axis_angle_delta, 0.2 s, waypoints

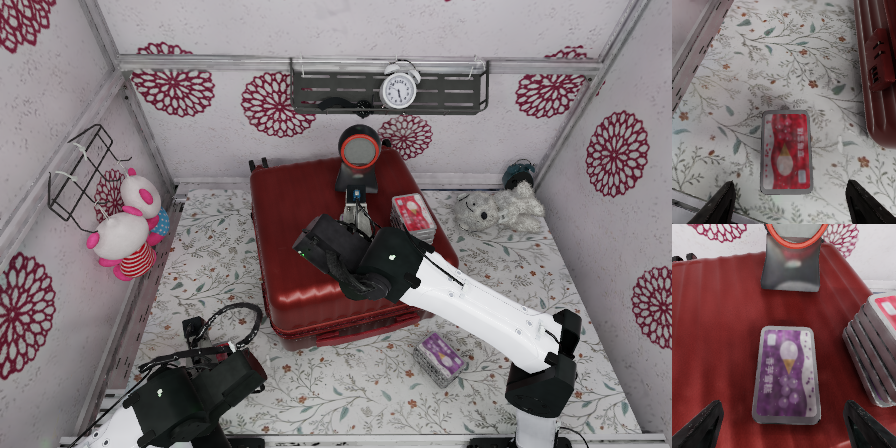R 307 32 315, 81 -2 -58, -1 -100 2, 87. L 131 295 150, 62 20 -76, 31 -95 0, 78. Camera -121 77 879, 64 -2 -77, -1 -100 1

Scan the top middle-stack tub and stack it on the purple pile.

right position: 1.3 -0.1 -1.5; rotation: 0.27 0.76 -0.59 2.5; gripper: 8.8
left position: 0.0 0.0 0.0; rotation: -0.02 0.00 1.00 0.1; gripper: 8.0
